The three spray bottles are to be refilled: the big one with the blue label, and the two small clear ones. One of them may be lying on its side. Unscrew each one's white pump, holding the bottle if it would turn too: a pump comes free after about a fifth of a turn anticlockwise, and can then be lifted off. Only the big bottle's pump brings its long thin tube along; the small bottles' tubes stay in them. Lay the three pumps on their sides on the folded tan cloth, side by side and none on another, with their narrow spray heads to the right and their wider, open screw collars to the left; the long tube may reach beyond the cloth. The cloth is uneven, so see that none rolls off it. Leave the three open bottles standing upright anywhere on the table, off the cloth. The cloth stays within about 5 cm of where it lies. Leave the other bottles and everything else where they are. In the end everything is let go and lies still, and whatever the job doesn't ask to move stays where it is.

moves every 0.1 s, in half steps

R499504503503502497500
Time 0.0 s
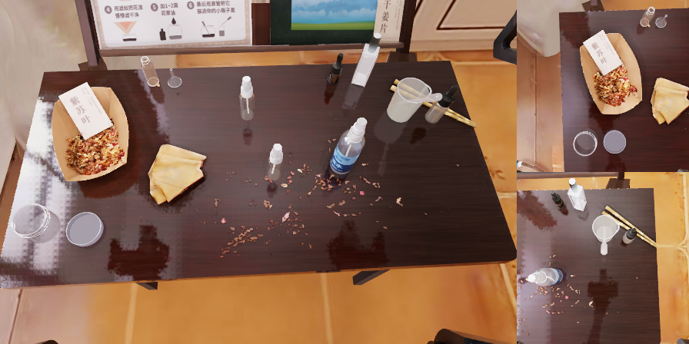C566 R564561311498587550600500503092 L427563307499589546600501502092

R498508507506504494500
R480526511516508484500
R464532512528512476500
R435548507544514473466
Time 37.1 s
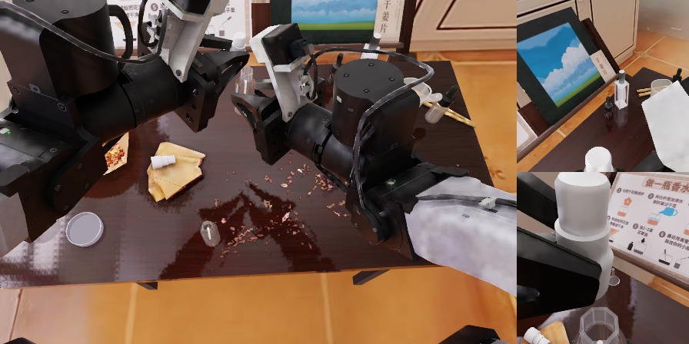C566 R494598324434529569574509567024 L493581326567533566568507427018

R594594459475608489490 L411624447446488587490
R602586458487616492490 L397636435438492600490
R599576455504614501490 L392636432432502608490
R596556454524612509490 L387640430429510610490
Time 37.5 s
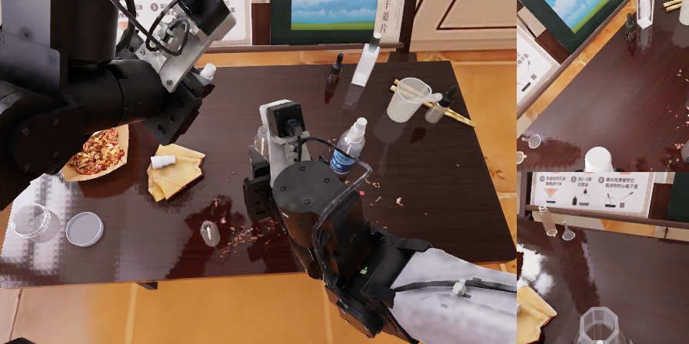C566 R501612312469537588595507530024 L482590323542568560566522428018

R574564463528590508490 L386646428420520610490
R553568468527568506490 L384640422418528609490
R533554485520540502490 L393622430420532596490
R517544494510518499490 L403604435422534584490
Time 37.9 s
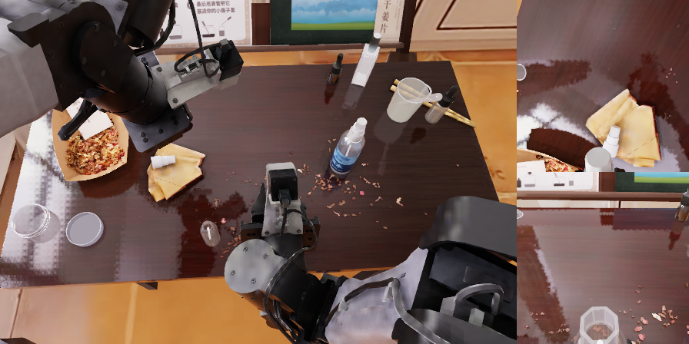C566 R505627305493531595600501507024 L470607319508595531545524414018

R516526503504510499490 L427588450440524560490
R515524501501508496490 L450576464456516540490
R517522501499508492490 L465558463470508523490
R519522500499508490490 L475546462475502514490
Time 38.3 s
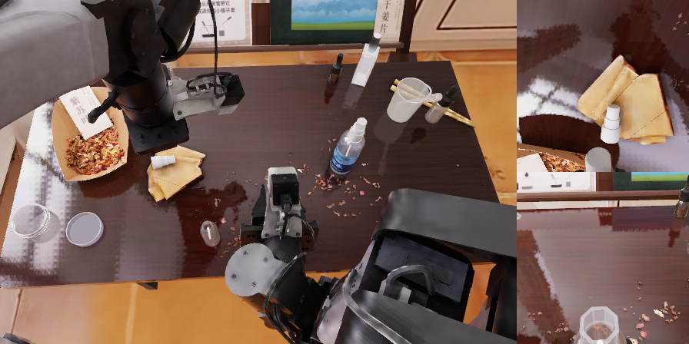C566 R505628305494530595600503506024 L465615319494598518534519408018

R519518500499506490490 L477536463478498509490
R519516500499506490490 L479534463480498509490
R519518500499506490490 L479534463480498509490
R519520500498506488490 L479534463480498509490
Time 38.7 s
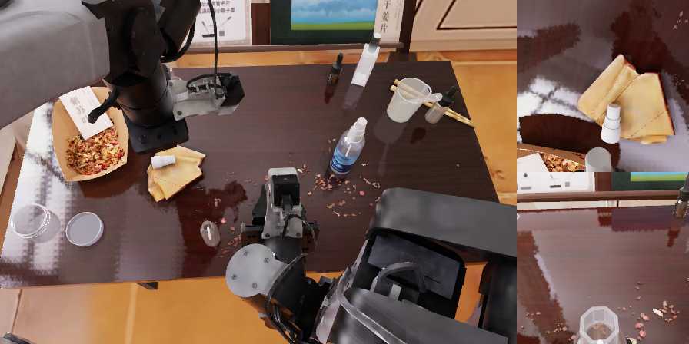C566 R506629305494529595600503505024 L465615319494598518533519408018

R516516499499506490490 L479534461480498509490
R513508500498504492490 L479534461478498509490
R509504501498504494490 L480532464480498509490
R506504500 L484524470484498507490
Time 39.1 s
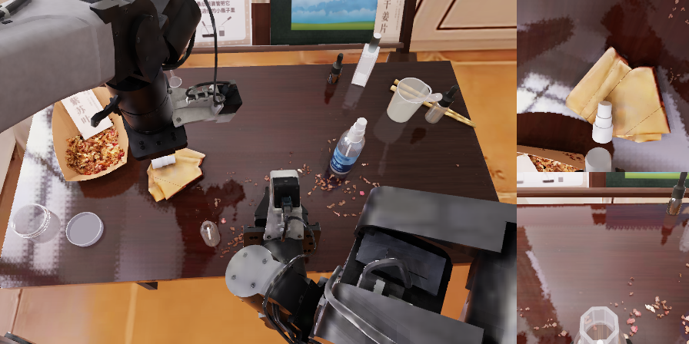C566 R507630305497530595600500503024 L464618317491599513534515407018

R504504499 L490512476489500504490
L495502485494500502490
L498500494
hold
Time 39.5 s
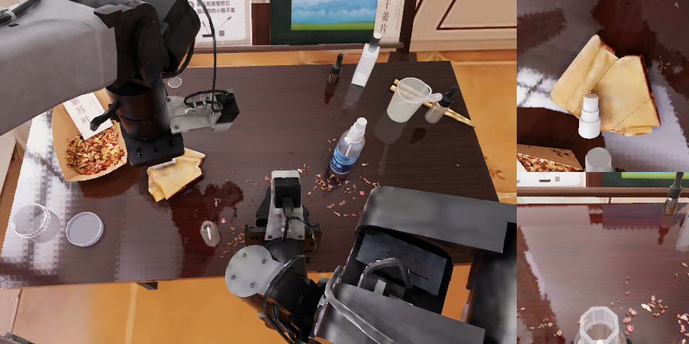C566 R508630305498530595600500502024 L463619314490599509533512407018

hold
hold
hold
hold
